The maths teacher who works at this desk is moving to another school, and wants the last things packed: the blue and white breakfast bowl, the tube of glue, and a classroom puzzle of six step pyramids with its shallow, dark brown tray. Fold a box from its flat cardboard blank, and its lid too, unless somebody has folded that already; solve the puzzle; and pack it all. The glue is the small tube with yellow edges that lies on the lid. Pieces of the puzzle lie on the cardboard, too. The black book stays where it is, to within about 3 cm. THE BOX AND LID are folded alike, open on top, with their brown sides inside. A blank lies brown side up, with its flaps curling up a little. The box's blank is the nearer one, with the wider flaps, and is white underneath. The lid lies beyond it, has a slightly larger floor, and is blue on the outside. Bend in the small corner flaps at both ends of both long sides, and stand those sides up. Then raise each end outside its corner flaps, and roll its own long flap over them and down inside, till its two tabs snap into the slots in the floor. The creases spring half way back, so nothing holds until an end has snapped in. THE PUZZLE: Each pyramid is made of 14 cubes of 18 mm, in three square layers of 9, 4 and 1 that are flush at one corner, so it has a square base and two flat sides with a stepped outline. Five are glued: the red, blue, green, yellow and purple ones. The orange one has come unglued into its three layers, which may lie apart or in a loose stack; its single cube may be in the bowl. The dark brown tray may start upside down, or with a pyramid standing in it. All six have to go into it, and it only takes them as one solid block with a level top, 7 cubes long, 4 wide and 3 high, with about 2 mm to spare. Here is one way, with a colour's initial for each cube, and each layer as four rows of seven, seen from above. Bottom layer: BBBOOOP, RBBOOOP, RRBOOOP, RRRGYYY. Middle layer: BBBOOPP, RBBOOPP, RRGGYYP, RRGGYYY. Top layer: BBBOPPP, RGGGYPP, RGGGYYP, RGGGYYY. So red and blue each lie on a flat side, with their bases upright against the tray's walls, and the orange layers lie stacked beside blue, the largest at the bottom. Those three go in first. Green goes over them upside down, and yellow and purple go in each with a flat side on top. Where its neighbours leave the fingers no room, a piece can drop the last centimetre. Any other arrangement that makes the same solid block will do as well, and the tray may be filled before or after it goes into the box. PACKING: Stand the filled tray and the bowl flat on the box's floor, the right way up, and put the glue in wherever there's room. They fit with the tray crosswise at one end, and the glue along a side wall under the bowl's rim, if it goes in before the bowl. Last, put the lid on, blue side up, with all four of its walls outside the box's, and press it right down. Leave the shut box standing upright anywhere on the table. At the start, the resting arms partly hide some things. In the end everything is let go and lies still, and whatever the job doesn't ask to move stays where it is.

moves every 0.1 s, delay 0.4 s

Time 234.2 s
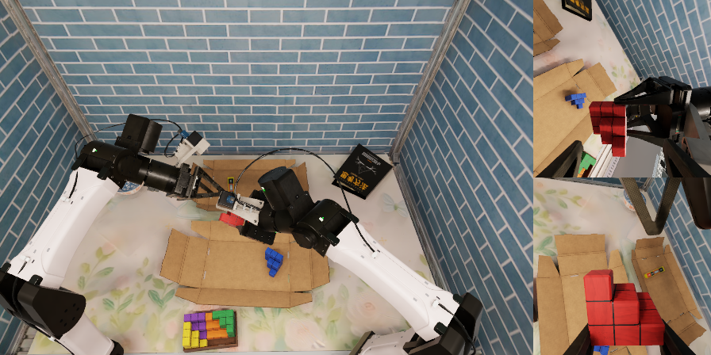C550 R480657342442569543530469590053 L471639354587550503545425451073

R501530455481554499500 L501503502
R502531451479553498500 L501503502
R502533448478552497500 L501503502
R501535449479550496500 L501503501
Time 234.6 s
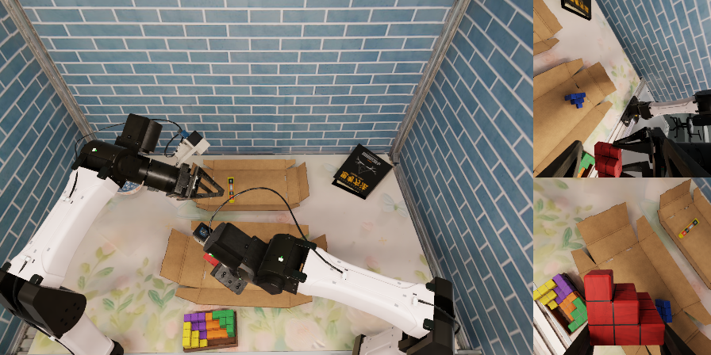C550 R474669323464583544562486577053 L471639354587550503545425451073

R502537448479548496500 L501503501
R506541465485536496500 L501503501
R509544481490526496500 L501502501
R511530494496515497500
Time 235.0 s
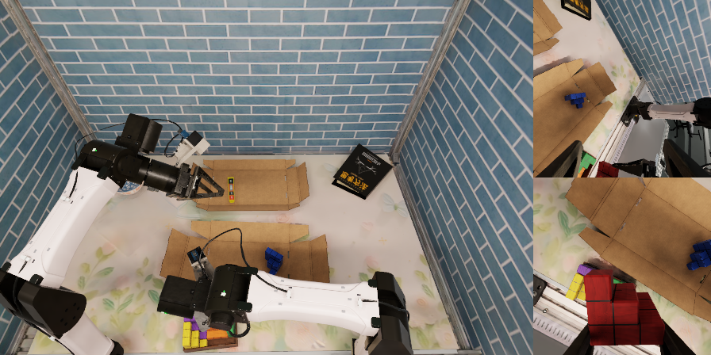C550 R470681306486593535590498543053 L471639354587550502545425451073

R508517499499509497500
R504502502501504499500 L501503501500500501500
R505496505502503499500 L501505500
R508496505502501498500 L501504500
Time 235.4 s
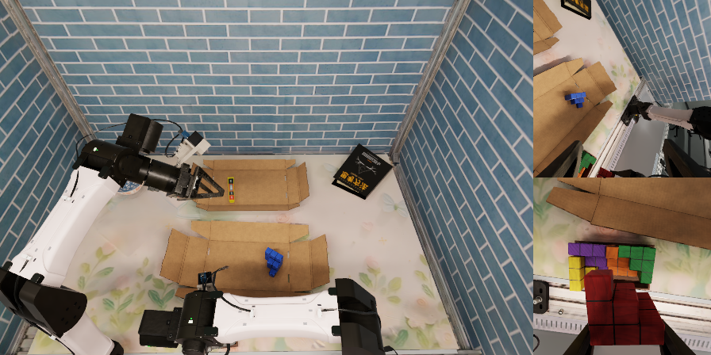C550 R470695296497597524599499515053 L471639354586550502545425451073

R509496504502501497500 L500504501
R509496503502500497500 L500503501
R510496503502500497500 L500503501
R510496503502500496500 L500503501
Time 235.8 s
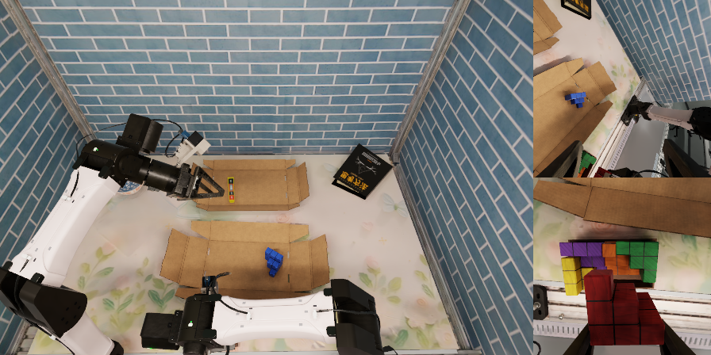C550 R469696296495597523599502512053 L471639354586550502545425452073

R510496503502500496500 L500503501
R510496503503500496500 L500503501
R510496503503500496500 L500503501
R510496504503500496500 L500502500
R510496505503500496500
R510496505503500496500
R510496504503500496500
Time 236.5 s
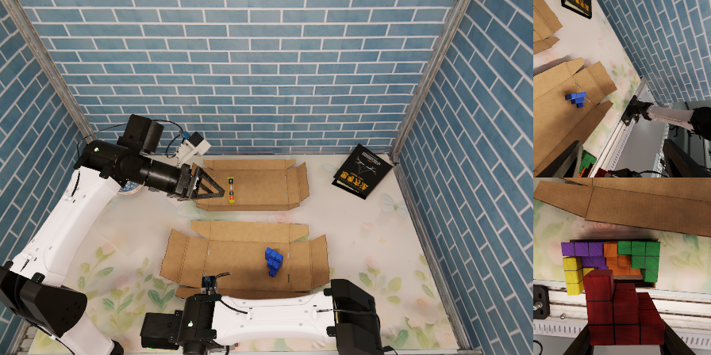C550 R469696296495597523599503512053 L471640354586550502545425452073

R510496504503500496500
R510496505503500496500
R510496505503500496500
R510496505503500496500
R510496504503500496500
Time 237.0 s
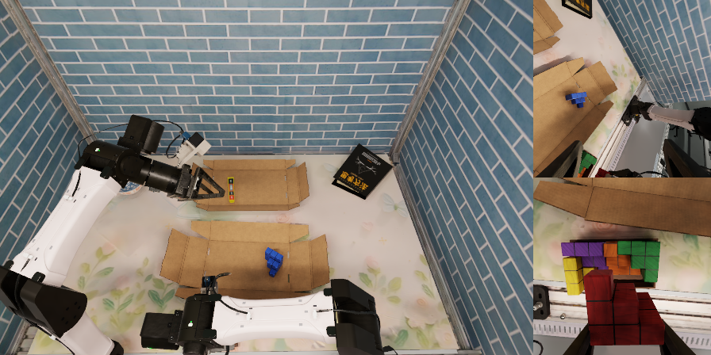C550 R469696296495597523599503512053 L471640354586551502545425452073

R510496504503500496500
R510496504503500496500
R510496505503500496500
R510496505503500496500
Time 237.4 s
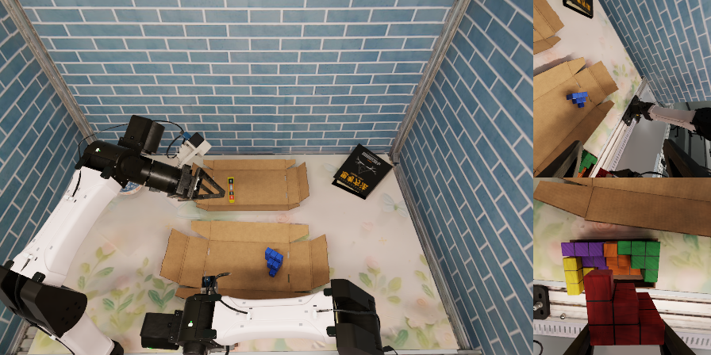C550 R469696296495597523599502512053 L471641354586551502546425452073

R510496505503500497500
R509496504503500497500
R509496504502500497500
R509496504503500497500
R509496504503500497500
R509496504503500497500
R509496505503500497500
R506506499502500497500
R504515493502501496500
R504522493502501496500
R503525494502500496500
R503526498502500497500
R502525501502500498500
R503522507
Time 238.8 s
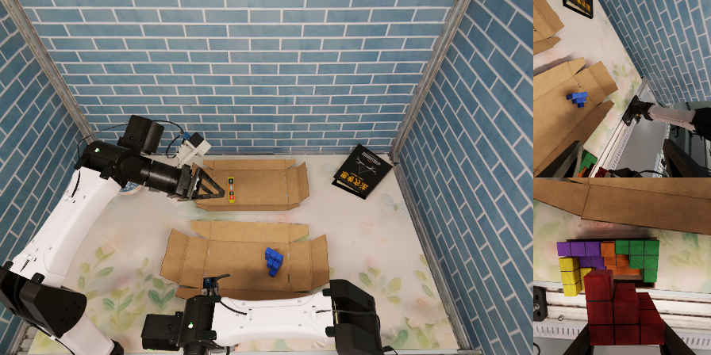C550 R469698294496597523599502511053 L471640354586551502546425452073

R504519513502500498500
R504513512502499497500
R504508509502499497500
R505502505502498496500
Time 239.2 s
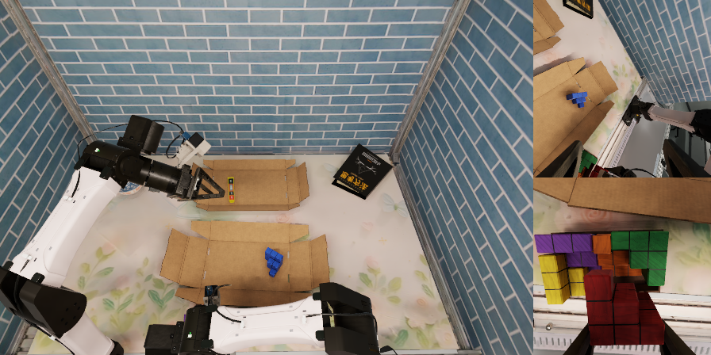C550 R470706294497597523599501510053 L471640354586551502546425452073

R508499503503498496500
R509499502503498495500
R509499503503498495500
R509499503503498496500
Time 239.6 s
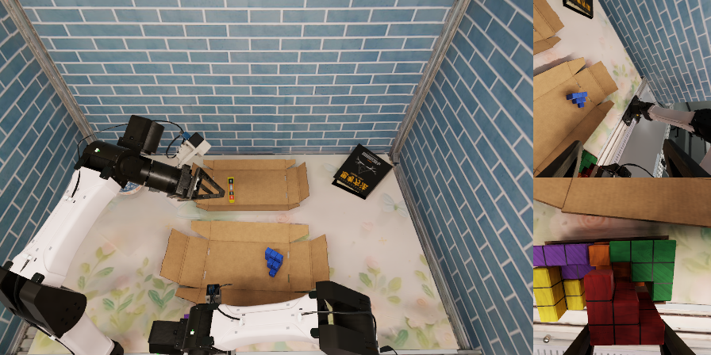C550 R469708296496597523600502509053 L471640354586551502546425452073

R509499503503498496500
R509499503503498496500
R509499503503498496500
R508499503503498496500
R508499503503498496500
R506498503502498497500
R505498502502499497500
R505498502502499497500
R504498502502499498500
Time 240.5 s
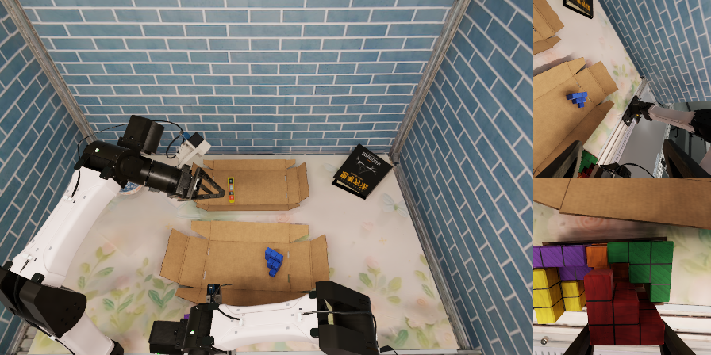C550 R470708296497597523600501509053 L471640354586551502546425452073

R503498502
R502498501
R503498501
R502498501
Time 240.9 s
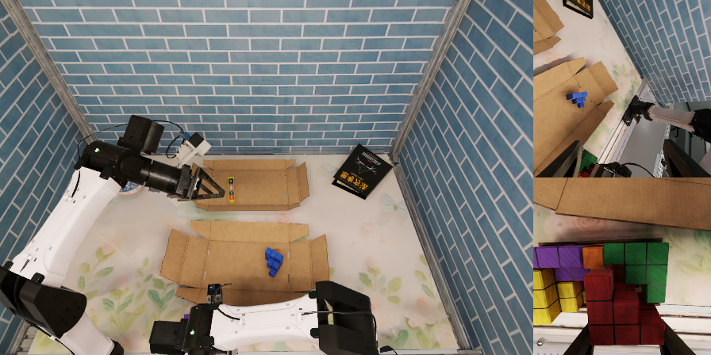C550 R471708296498597524600500509053 L471640354586551502546425452073

R502499501
R503499501
R502498501
R502499501
R502498501
R502498501
R502498501
R502498501
R502499501
R502498501
R502499501
R502499501
hold
R501501500
R501503500500498500500
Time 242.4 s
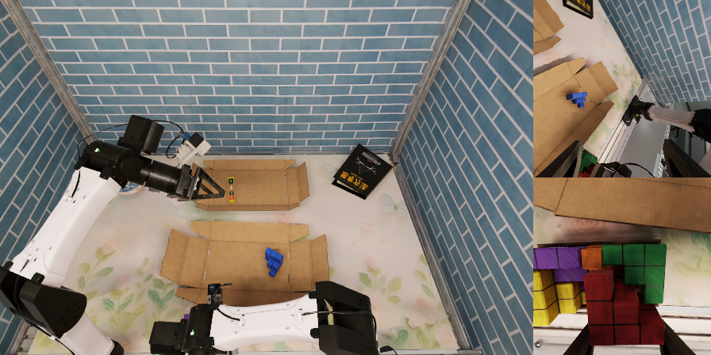C550 R471708297498597525600499510053 L471640354586551502546425452073

R501503500
R501502500
R499498500
R499496499
R500496499
R500496499
R500496499
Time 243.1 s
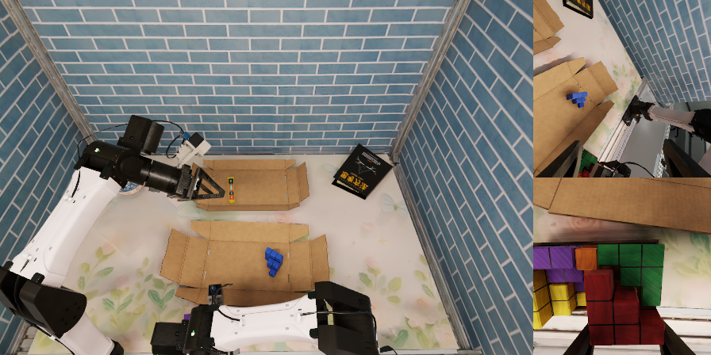C550 R472709297499597525599498511053 L471640354586551502546425452073

R500496499
R500496499
R499496500
R499496500
R499498500
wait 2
R500502500
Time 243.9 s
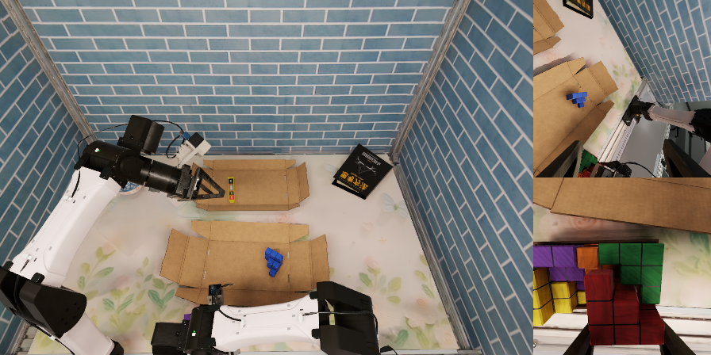C550 R472708296499597525599499511053 L471640354586551502546425452073

R500505501500500499500
R501508501
R500509502
R501512502
R500510502
R499510502
R498511502500500499500
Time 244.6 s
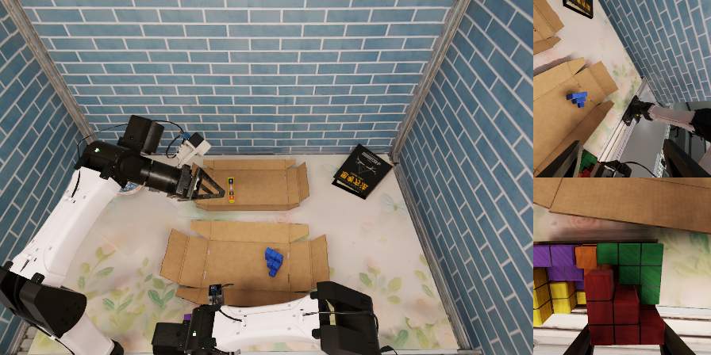C550 R472709296499597525599498511053 L471640354586551502546425452073

R499512502
R499514502
R500516502
R500515502
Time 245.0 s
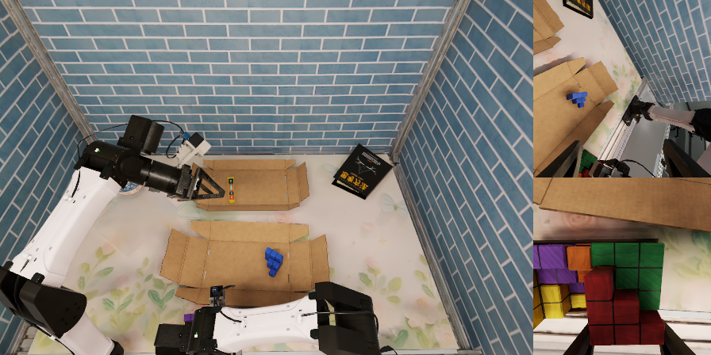C550 R473711297499597525599498512053 L471640354586551502546425452073

R499513502
R499511502
R499508501
R498505501500501499500
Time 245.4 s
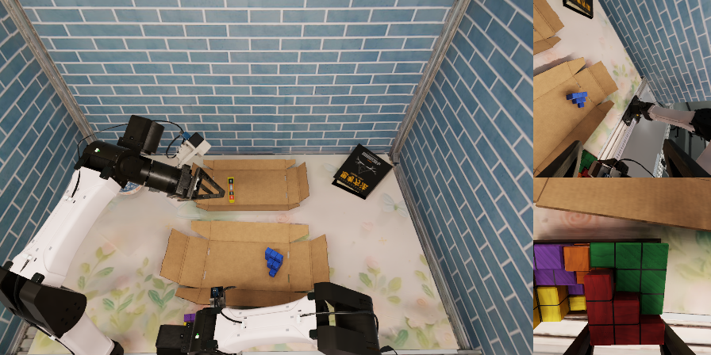C550 R473713296498597525599499512053 L471640354586551502546425452073

R498502500
R497500500
R497500500
R497500500
R496501500
R497502500
R497502500
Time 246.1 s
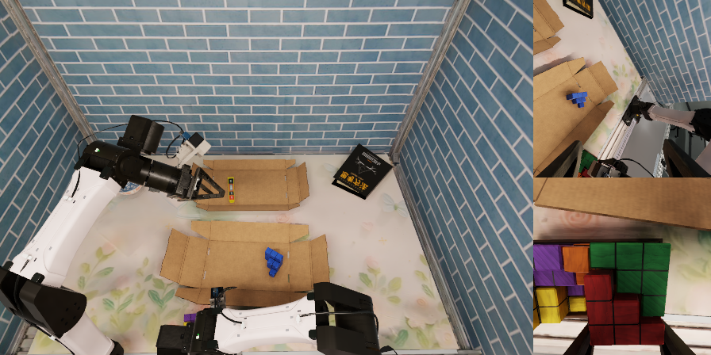C550 R472713296498597525599499512053 L471640354586551502546425452073

R497502500
R497502500
R497502500
R497502500
R498503500
R500503500
R500502501
R500502501
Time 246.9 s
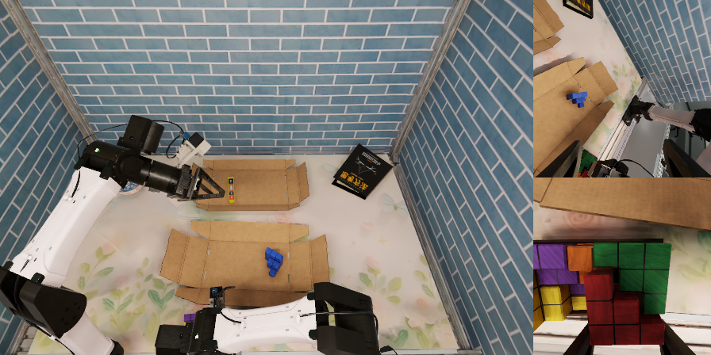C550 R472712296498597525599499512053 L471640354586551502546425452073

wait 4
R502502499
R504502498500500501500
R505500498
R506500497
R505498497
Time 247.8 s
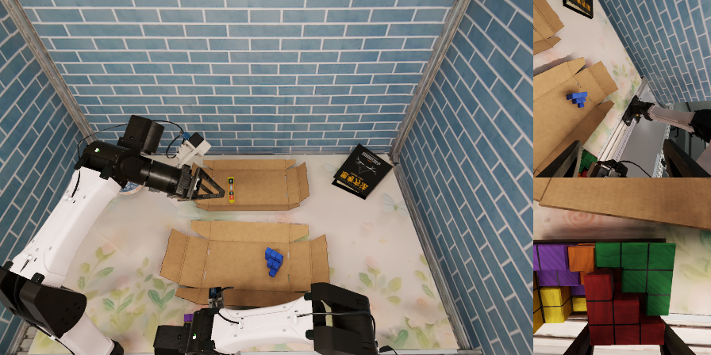C550 R472713296499597525599498512053 L471640354586551502546425452073

R504497497
R504497497
R504497497
R504499497
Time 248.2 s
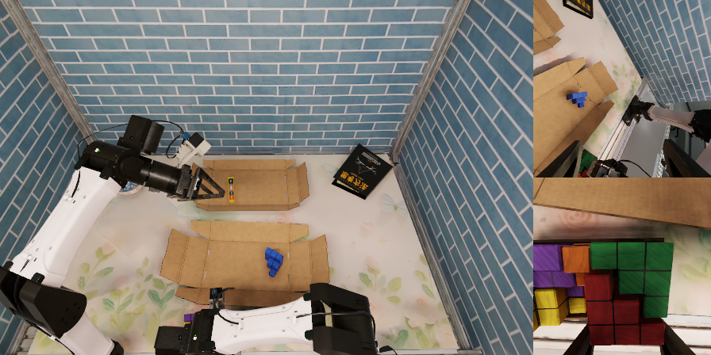C550 R472713296499597526599498511053 L471640354586551502546425452073

R504501497
R503501497
R503499497
R502499498
R502499499499500501500
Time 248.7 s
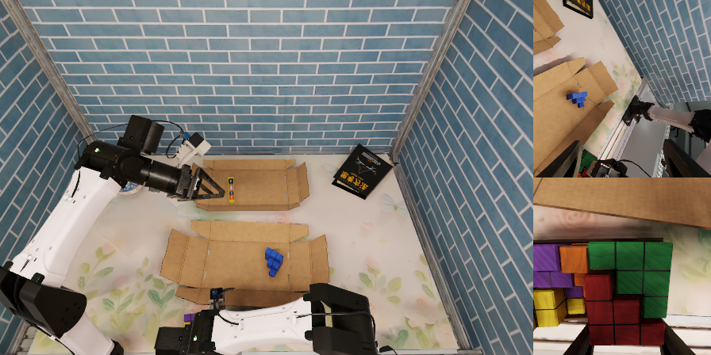C550 R473714296500597526599497511053 L471640354586551502546425452073

R502499499
R502499499
R502499499
R502499499
R502499499
R502499499
R502499499
R502499499
R502499499
R502499499
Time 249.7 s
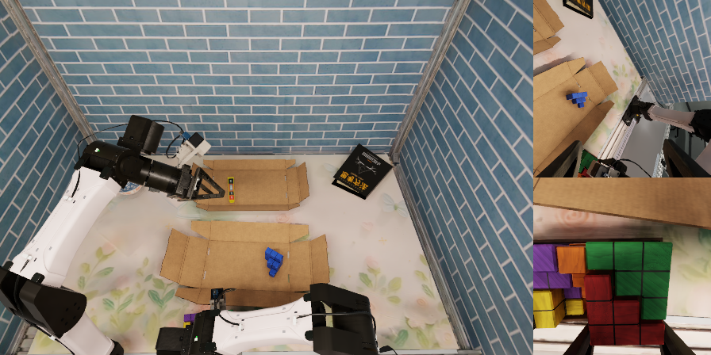C550 R473714296499597526599498511053 L471640354586551502546425452073

R502499499
R501499499
hold
hold
hold
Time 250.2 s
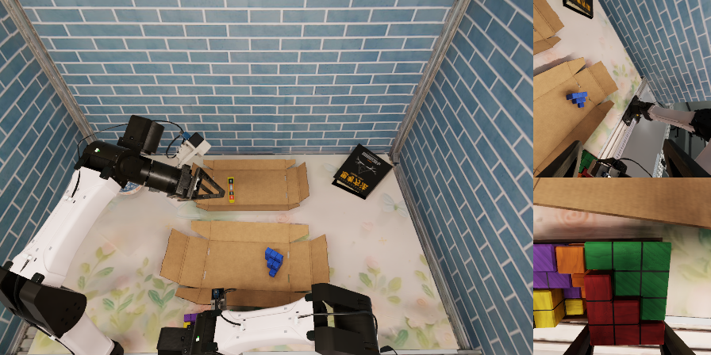C550 R473714296498597526599499511053 L471640354586551502546425452073

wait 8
R500499500501500500514 L477514495499498509500
R500499500500500500509 L455528489498497518500
R499499500501500501505 L437540484497496526500
R497499501 L429545480497496530500
R496499501 L429546477499497532500
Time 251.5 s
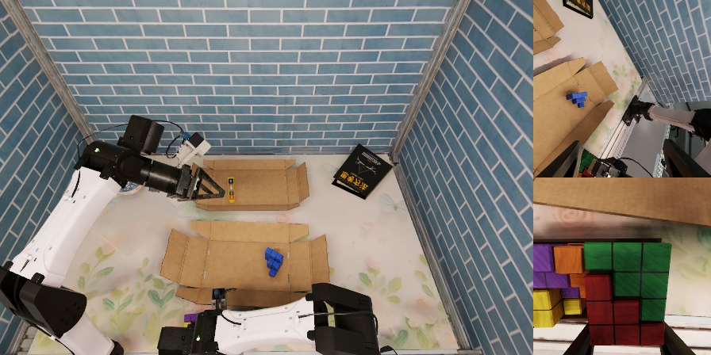C550 R473714296499597525599498511055 L471640354586551502546425452073

R496500501 L430547476501498532500
R494481498501500502500 L429546477501498532500
R492461495501500504500 L428545479501498532500
R492446493501500504500 L428544482499498533500
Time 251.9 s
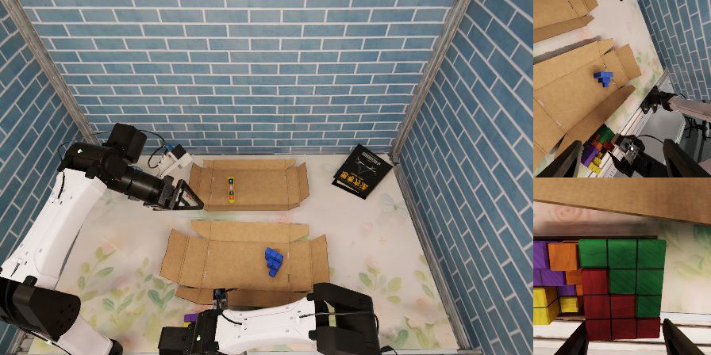C550 R474714296500597524599498511063 L453652350571570505565437458073

R497442493501500503500 L427544482496498534500
R504448494 L427543485495498534500
R509454495501501497500 L426542487494498534500
R515464507500496495500 L425541486495498533500
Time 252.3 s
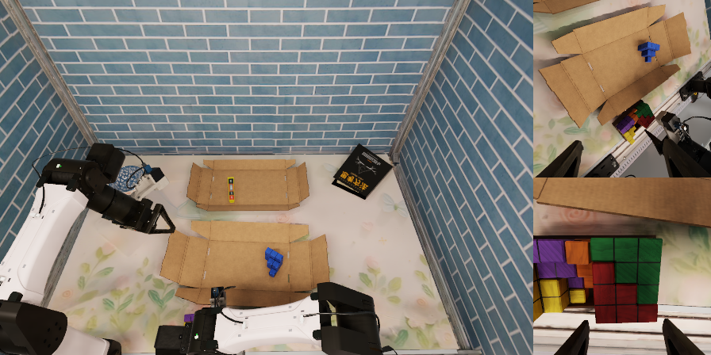C550 R472704295496597524599501512063 L433665344548587508582458461073

R520470520499491495500 L424539486497498533500
R529489541497482494500 L445526490498499525500
R532501557496474494500 L465511496500501517500
R533510564495467494500 L482501501501502510500
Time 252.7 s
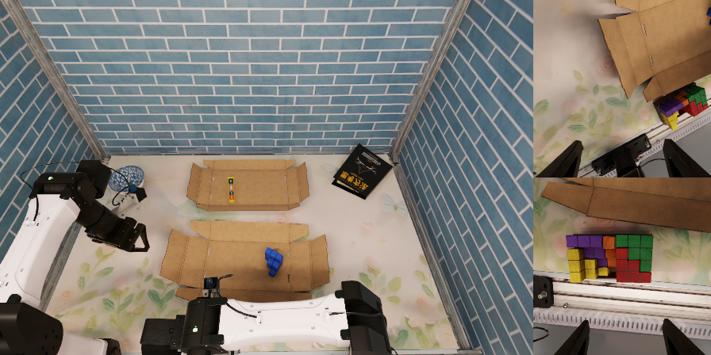C550 R471687293494597523599504513063 L413679339521598502593481467073

R528513563495462495500 L488500498500501507500
R522511564494458497504 L491500496499501505500
R520509565494457498500 L493500496499501504500
R522508565493456498500 L494500495499500503500
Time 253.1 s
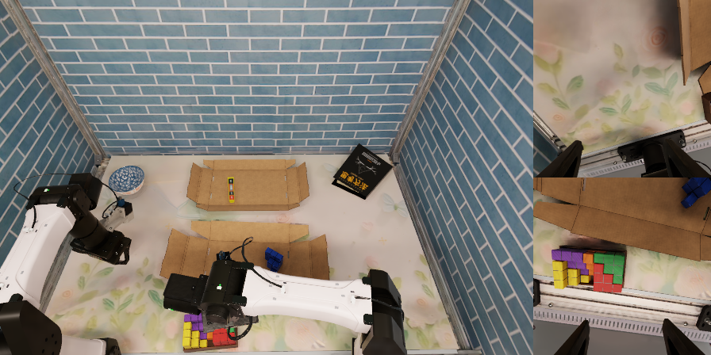C550 R484684309497599517597498525063 L401685337503600502595497468073

R522510565493455497500 L494500495499500503500
R521516561493457496500 L494500495498500503500
R522522556493459496500 L494501495498500503500
R513536537494468497500 L494501495498500503500
